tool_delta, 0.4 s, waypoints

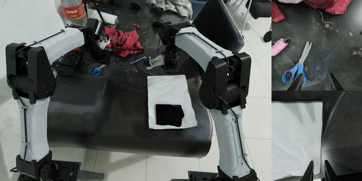R 139 543 459, 2 99 14, -1 -14 99, 22. L -187 549 532, 11 95 31, 95 0 -32, 45. Camera 615, -3 84 54, 100 3 0

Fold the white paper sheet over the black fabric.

R492504546504493499501 L500500500500500500501
